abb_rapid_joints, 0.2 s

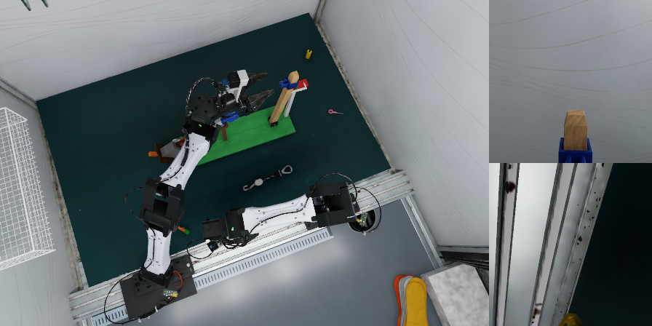R joints 80 104 73 -62 0 -23, 52 2 54, -1 -5 -100, 97 23 -2, 18. L joints -41 130 103 46 48 -16, 380 -188 327, -1 -97 23, -100 1 2, 51. Camera 9 12 1093, 23 -8 -97, -34 -94 0
T_ROB_R: MoveAbsJ [80.0,103.6,72.7,-62.1,-0.4,-23.4], vmax, fine, tool0;
T_ROB_R: g_MoveTo 17.9;
T_ROB_L: MoveAbsJ [-40.9,129.7,103.2,46.0,48.1,-16.2], vmax, fine, tool0;
T_ROB_L: g_MoveTo 51.0;

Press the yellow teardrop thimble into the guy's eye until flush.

T_ROB_R: MoveAbsJ [73.8,96.4,65.3,-61.3,-0.5,-30.1], vmax, fine, tool0;
T_ROB_R: g_MoveTo 0.0;
T_ROB_L: g_MoveTo 51.8;
